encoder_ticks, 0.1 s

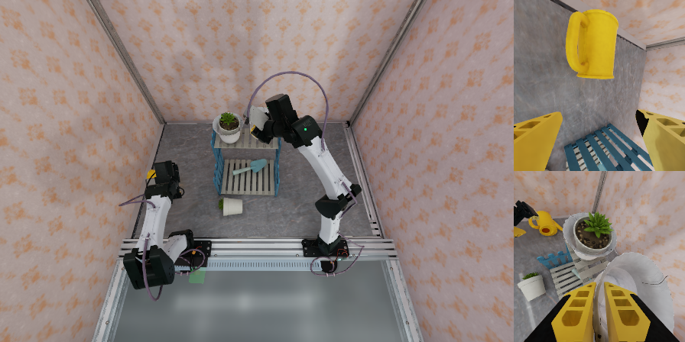R joints 38 108 138 -68 -6 -29, 361 4 393, 55 57 -61, 83 -46 32, 10. L joints 12 56 44 -39 -10 -89, 266 374 153, 57 27 -78, 79 9 61, 92. Camera -160 -4 985, 50 0 -87, 0 -100 -1
2486,3277,3620,1278,1983,1723,10,2185,2687,2548,1599,1930,1039,92

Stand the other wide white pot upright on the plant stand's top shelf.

2485,3320,3666,1236,2018,1704,0,2233,2730,2574,1538,1874,1077,93
